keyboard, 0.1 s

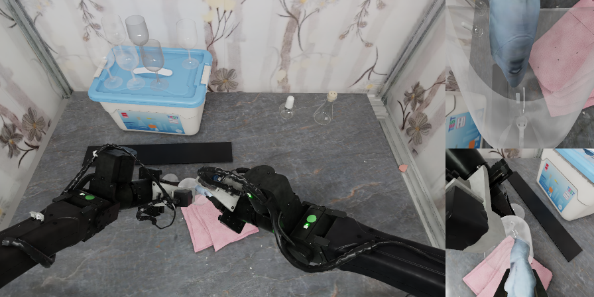R -22 549 268, -68 52 52, 49 -21 85, 21. L -117 603 316, 61 64 48, -5 63 -78, 6. Camera 712, -1 81 58, 100 1 0

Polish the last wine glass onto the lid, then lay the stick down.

R> r2 w2 i8 q6 l7 x21 L> x6
